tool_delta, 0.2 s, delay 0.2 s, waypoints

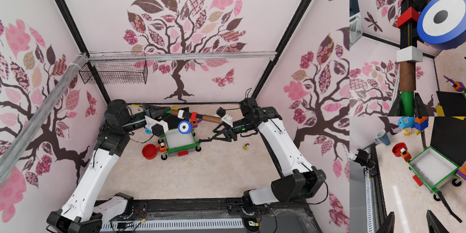R 191 595 388, -79 61 6, 29 29 91, 47. L -32 431 388, 91 3 42, 12 94 -31, 15. Camera 888, -1 77 64, 100 1 0

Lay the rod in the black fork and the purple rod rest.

R500500500500500500501 L445548509494486509485
